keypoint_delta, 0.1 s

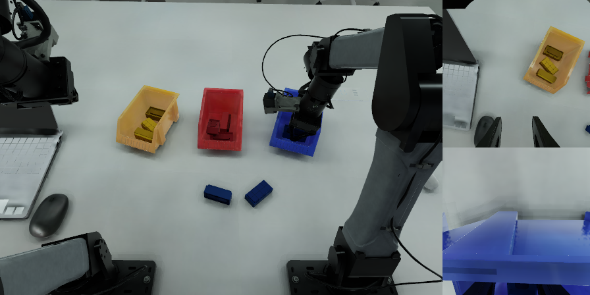R 202 536 435, -15 99 0, 31 5 95, 43. L -290 327 348, -7 87 49, 99 1 14, 36. Camera 567, 0 81 58, 100 0 0

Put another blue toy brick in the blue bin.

R485431479499503512500494521 L500500500505500500496500499
